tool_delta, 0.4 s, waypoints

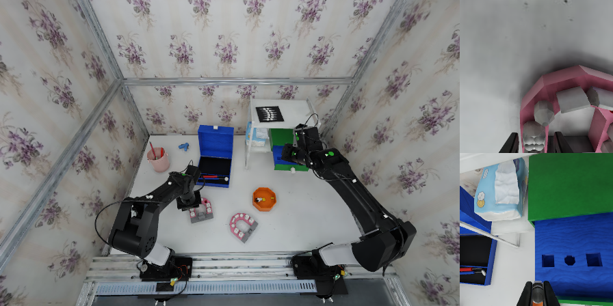R 246 600 501, -14 69 71, 97 25 -6, 10. L -167 839 356, 1 100 2, 97 -1 25, 31. Camera 882, 1 77 63, 100 -1 0

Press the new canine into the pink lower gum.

R476420472557497543494 L496497501501499500501
